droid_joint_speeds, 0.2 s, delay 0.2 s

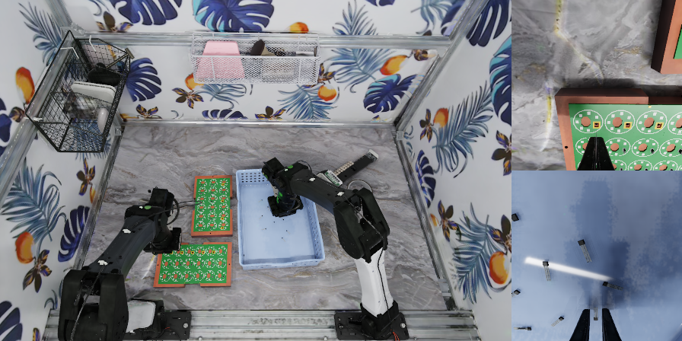R joints 34 124 94 -58 1 19, 343 -70 24, 1 0 -100, 26 -96 0, 12. L joints -5 76 45 -55 0 -6, 209 287 59, 4 0 -100, 2 -100 0, 2. Camera -110 43 981, 55 -2 -84, 0 -100 2

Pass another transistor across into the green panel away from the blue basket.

[0.00, 0.01, 0.01, 0.00, 0.00, -0.01, 0.88, -0.03, 0.06, 0.00, 0.00, -0.03, -0.06, 1.00]
